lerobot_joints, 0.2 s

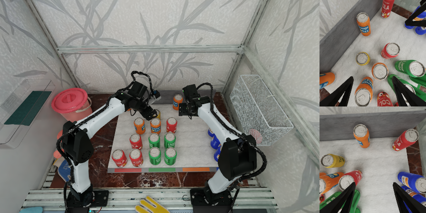R joints 16 93 81 -49 12 17, 399 -225 202, 53 -6 -85, -7 -100 2, 80. L joints -35 113 105 -48 11 17, 401 -11 206, 34 -48 -81, -82 -57 -1, 80. Camera -130 -57 877, 64 0 -77, -1 -100 -1
{"right_j1.pos": 16.4, "right_j2.pos": 93.0, "right_j3.pos": 81.4, "right_j4.pos": -48.6, "right_j5.pos": 12.0, "right_j6.pos": 16.6, "right_grip.pos": 84, "left_j1.pos": -34.5, "left_j2.pos": 113.5, "left_j3.pos": 105.3, "left_j4.pos": -47.8, "left_j5.pos": 11.4, "left_j6.pos": 17.4, "left_grip.pos": 85}

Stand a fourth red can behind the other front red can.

{"right_j1.pos": 9.3, "right_j2.pos": 94.2, "right_j3.pos": 82.6, "right_j4.pos": -49.4, "right_j5.pos": 5.4, "right_j6.pos": 9.2, "right_grip.pos": 86, "left_j1.pos": -37.7, "left_j2.pos": 120.0, "left_j3.pos": 113.7, "left_j4.pos": -50.8, "left_j5.pos": 15.7, "left_j6.pos": 23.0, "left_grip.pos": 85}
